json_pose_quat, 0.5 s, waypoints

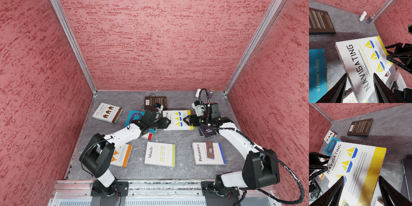R 354 -156 161, 50 54 -68, 34 -84 -43, 73. L 342 -10 154, 46 -67 -59, -38 -75 54, 58. Camera -139 71 925, 63 -1 -77, 0 -100 1
{"right": {"position": [0.354, -0.156, 0.161], "rotation": [0.267, -0.911, -0.096, -0.301], "gripper": 0.073}, "left": {"position": [0.342, -0.010, 0.154], "rotation": [0.342, 0.885, -0.101, 0.301], "gripper": 0.058}}

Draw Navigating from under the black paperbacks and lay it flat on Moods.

{"right": {"position": [0.244, -0.066, 0.189], "rotation": [0.308, -0.885, -0.026, -0.348]}, "left": {"position": [0.222, 0.041, 0.177], "rotation": [0.411, 0.844, -0.190, 0.287], "gripper": 0.057}}
